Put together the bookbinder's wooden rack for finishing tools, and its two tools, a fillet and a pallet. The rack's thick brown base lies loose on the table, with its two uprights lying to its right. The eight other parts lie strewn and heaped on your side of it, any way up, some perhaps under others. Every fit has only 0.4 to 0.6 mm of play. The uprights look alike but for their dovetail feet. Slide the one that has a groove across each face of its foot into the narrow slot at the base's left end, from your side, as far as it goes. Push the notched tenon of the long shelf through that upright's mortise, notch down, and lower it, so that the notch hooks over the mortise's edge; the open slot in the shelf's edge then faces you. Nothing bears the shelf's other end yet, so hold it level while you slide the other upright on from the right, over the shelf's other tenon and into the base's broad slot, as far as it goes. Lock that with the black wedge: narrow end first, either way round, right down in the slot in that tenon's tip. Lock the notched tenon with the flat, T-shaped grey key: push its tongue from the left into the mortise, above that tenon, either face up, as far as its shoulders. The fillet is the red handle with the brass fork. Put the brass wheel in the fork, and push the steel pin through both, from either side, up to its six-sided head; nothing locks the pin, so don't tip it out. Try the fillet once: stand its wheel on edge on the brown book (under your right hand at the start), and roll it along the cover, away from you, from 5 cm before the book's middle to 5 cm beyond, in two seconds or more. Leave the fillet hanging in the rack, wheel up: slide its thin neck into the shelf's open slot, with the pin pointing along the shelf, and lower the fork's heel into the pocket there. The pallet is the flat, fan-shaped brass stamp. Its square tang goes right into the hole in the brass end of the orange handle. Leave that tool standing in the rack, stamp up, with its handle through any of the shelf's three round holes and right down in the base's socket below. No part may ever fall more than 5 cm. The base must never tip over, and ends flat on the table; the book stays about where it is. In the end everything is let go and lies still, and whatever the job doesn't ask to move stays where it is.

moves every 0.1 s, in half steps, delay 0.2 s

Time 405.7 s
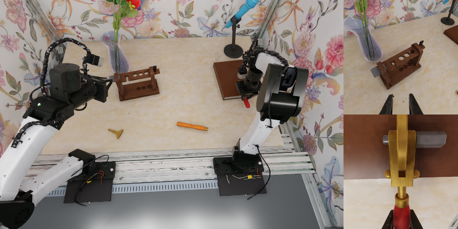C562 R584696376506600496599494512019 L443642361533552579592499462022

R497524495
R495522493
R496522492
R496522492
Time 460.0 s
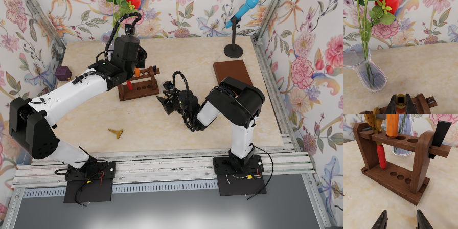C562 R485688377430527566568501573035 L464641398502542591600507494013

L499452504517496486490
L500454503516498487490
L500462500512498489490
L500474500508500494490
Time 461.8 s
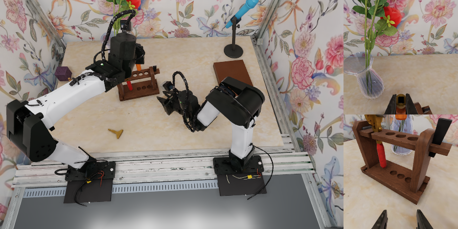C562 R486688377430528566568501573035 L464637398503536593600501496014

L504516498
L504520498
L504520498501504498500
L506512499
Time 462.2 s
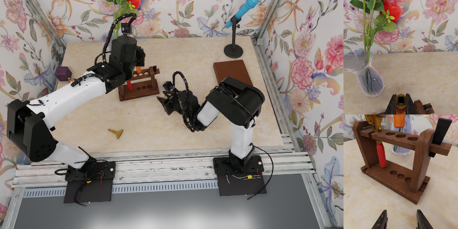C562 R486688377430528566568501573036 L464640398503536593600502496014

L506502499
L504496501
L503498500
hold
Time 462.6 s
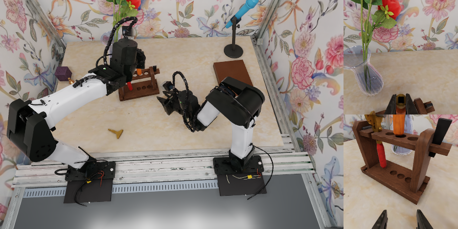C562 R486688377430528566568501573036 L464641398504536593600501495014

hold
hold
hold
hold
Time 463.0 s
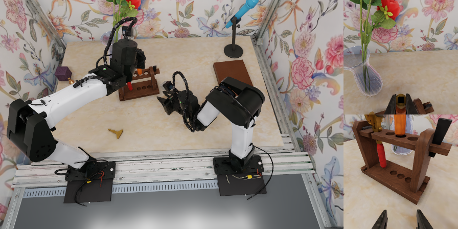C562 R486688377430528566568501573036 L464641398505536593600501495014

hold
hold
hold
hold
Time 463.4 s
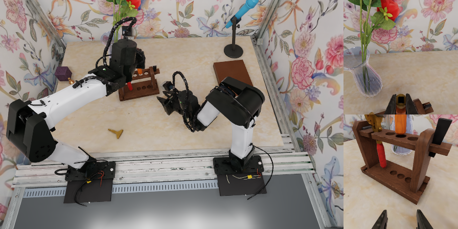C562 R486688377430528566568501573036 L464640398505535593600500494014

L500506500
L500512503
L500514503
L500510503
L503506503
L503504503
L503504503
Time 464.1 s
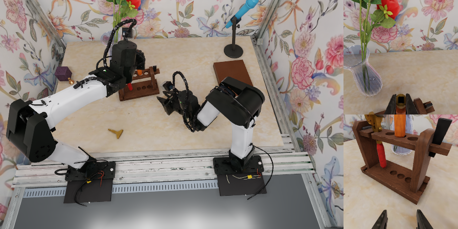C562 R486688377430528566568501573036 L464642398505535593600500494014

L502504501
L502504501
L502504501
L502504501
L502504501
L502504501
L502504501
L502504501
L502504501
L502504501
L502504501
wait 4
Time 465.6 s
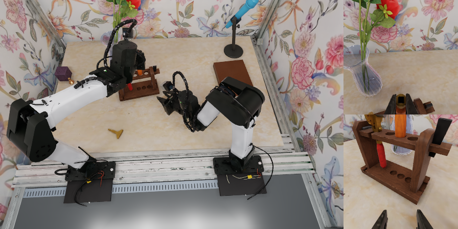C562 R486688377430528566568501573036 L464642398505535593600501494014

L500520500500500500490
L500540500
L500558500
L500568500
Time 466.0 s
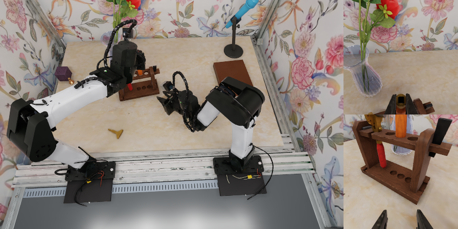C562 R486688377430528566568501573036 L464643398505535594600500494014

L500564500
L500558500
L500552500
L500544500
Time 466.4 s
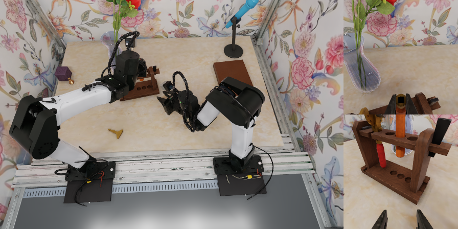C562 R486688377430528566568501573036 L464656398505536593600501494014

L500534500
L500518500
L502512501
L500512500
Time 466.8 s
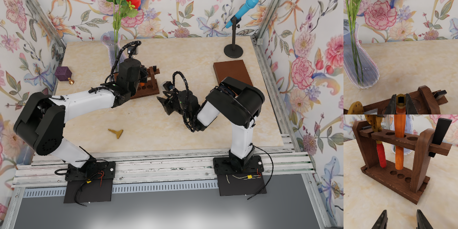C562 R486688377430528566568501573036 L464662398505537593600501494014

L500518500
L498520499
L500520500
L501516498
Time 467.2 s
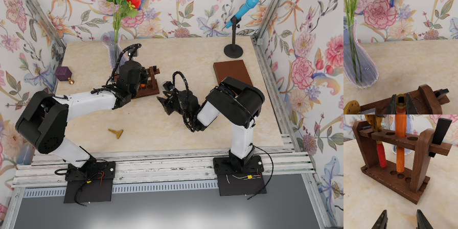C562 R486688377430528566568501573036 L464665398505536593600501494014

L501514498
L500508497
L498506499
L498506499
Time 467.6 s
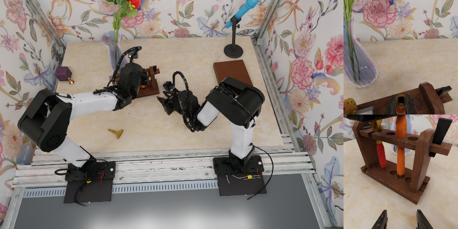C562 R486688377430528566568501573036 L464666398506535593600500494014

L500506497
L500506497
L500506497
L497506497
L497506497
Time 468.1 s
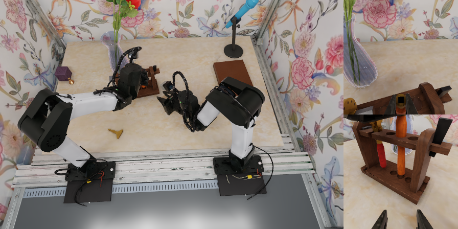C562 R486688377430528566568501573036 L464666398506535594600500494014

L496506499
L496506499
L497506497
L498506499
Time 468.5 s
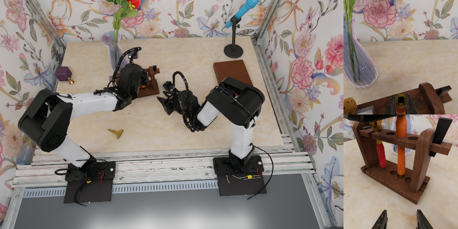C562 R486688377430528566568501573036 L464666398505534594600500495014

L498506499
L498506499
L498506499
L498506499
L498506499
L501504498
L500502500
L500494500
L500492500
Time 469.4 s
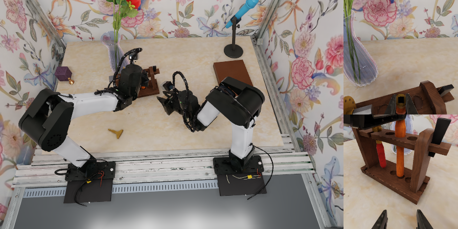C562 R486688377430528566568501573036 L464668398505536593600501495014

L500492500
L500492500
L500494500
L500494500
L500492500501500496490
L502490501501500493490
L502490501501500493490
L502490501501500493490
L502490501502500494490
L502488501
L502490501
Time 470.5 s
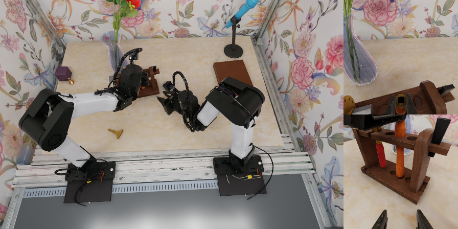C562 R486688377430528566568501573036 L464668398505536593600500495014

L502490501
L500490503
L500490503
L500490503
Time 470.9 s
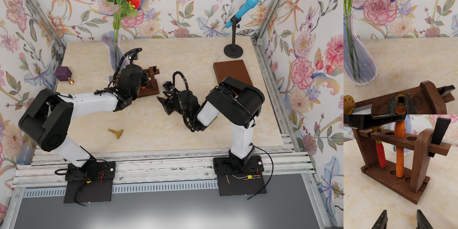C562 R486688377430528566568501573036 L464668398505536593600499495014

L502492501
L502494501
L500496503
L500496503
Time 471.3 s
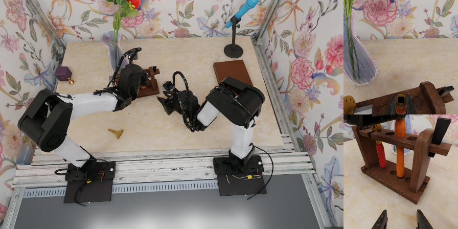C562 R486688377430528566568501573036 L464667398506536593600499495014

L500496503
L502496501
L502496501
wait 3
L500504500
L500512500
L500518500499500502490
L500524500
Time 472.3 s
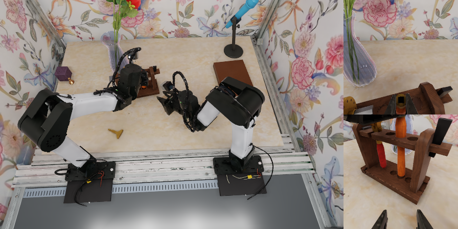C562 R486688377430528566568501573036 L464667398506535594600498495014

L500524500
L500524500
L500524500
L500524500
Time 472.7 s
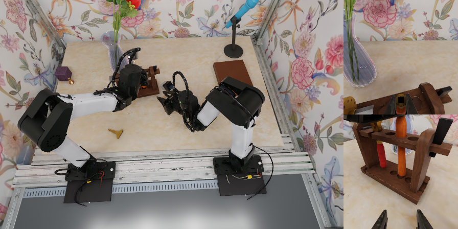C562 R486688377430528566568501573036 L464666398506534594600497495014

L500524500
L500524500
L500524500496500505490
L500522497496500505490
L500514497
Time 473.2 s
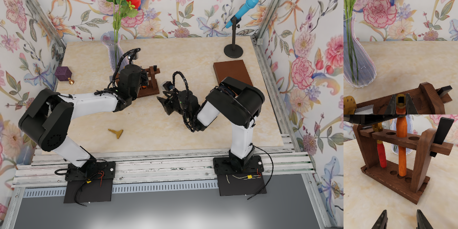C562 R486688377430528566568501573036 L464668398506534594600497495014

L500506497
L500508497
L500504497498500506490
L501500496497500510490
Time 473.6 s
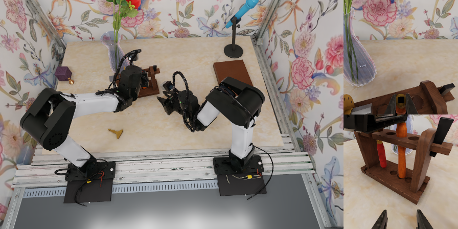C562 R486688377430528566568501573036 L464669398506534594600498495014

L501500496497500510490
L497500497497500510490
L497500497496500507490
L498498499498500506490
L500496500
L500496500
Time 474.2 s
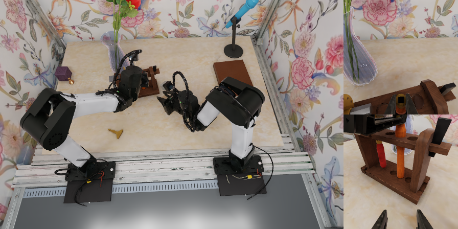C562 R486688377430528566568501573036 L464669398505535593600500495014

L498496499
L498496499
L498496499
L497496500
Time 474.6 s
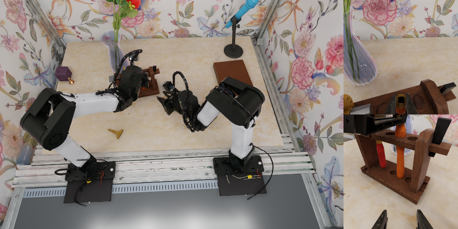C562 R486688377430528566568501573036 L464669398505536593600500495014

L497496500
L497496500
L498496499
L498496499
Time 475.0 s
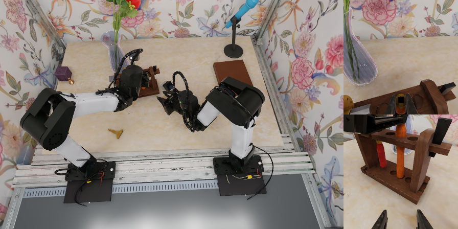C562 R486688377430528566568501573036 L464669398505536593600501494014

L496498499
L496498499
L496496499
L498498499
hold
L502500501
hold
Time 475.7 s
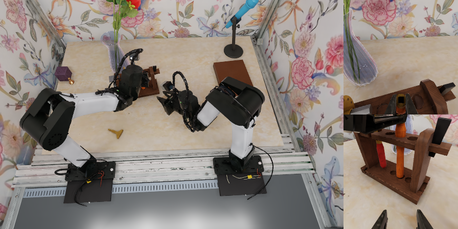C562 R486688377430528566568501573036 L464669398505536593600502494013

hold
L502500501500498500515
L502500501500498500515
L502500501500500500513
L507494504502502494500
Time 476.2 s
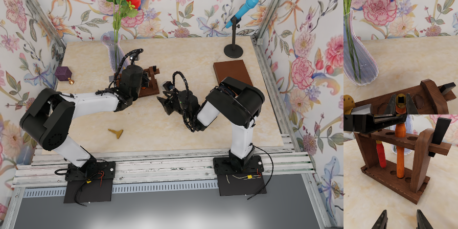C562 R486688377430528566568501573036 L463669398502537593600504496027

L512494505502504494500
L512494505502504494500
L512494505502504494500
L510494503502504494500
L509496502502502494500
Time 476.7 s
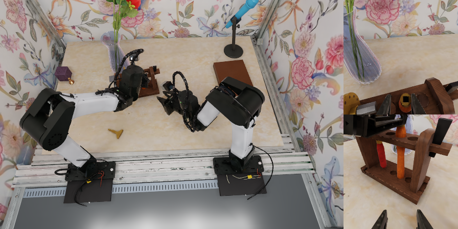C562 R486688377430528566568501573036 L463669398502537593600504496027

L506498502
hold
hold
hold
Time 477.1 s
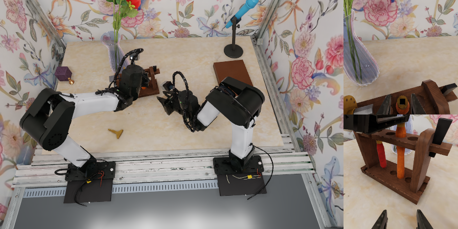C562 R486688377430528566568501573036 L464668398504536593600502495027

L500504500
L500504500
L500504500
hold
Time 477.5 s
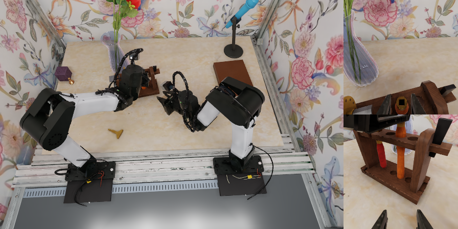C562 R486688377430528566568501573036 L464668398504536593600502495027

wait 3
L496492471499502502500
L496482442
L492484441
L478496440491510514500
